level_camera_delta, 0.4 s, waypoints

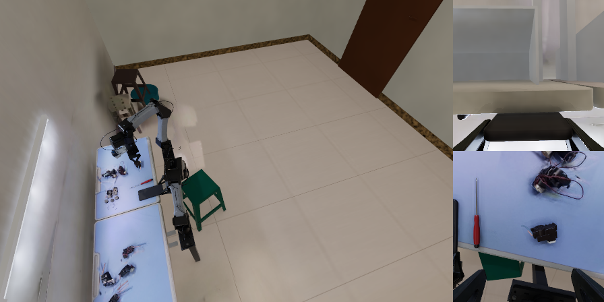R -609 1149 861, -13 99 -9, -56 0 83, 92. L -433 1291 701, -84 44 -32, 35 -1 -94, 77. Camera 1466, 0 79 62, 100 0 0

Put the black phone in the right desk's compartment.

R499499500500501500501 L503484502501500500459
